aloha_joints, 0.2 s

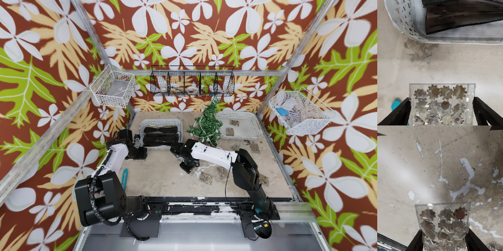R joints 59 128 107 -71 1 8, 220 57 60, -1 -4 -100, 77 -63 2, 52. L joints 16 83 54 -46 4 13, 286 373 91, 27 0 -96, 1 -100 0, 75. Camera -47 67 800, 63 0 -78, 0 -100 0
[0.287, 1.442, 0.951, -0.811, 0.076, 0.234, 0.82, 1.028, 2.227, 1.866, -1.239, 0.026, 0.148, 0.57]

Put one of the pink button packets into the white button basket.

[0.288, 1.421, 0.957, -0.823, 0.078, 0.231, 0.38, 1.025, 2.209, 1.870, -1.244, 0.014, 0.131, 0.39]
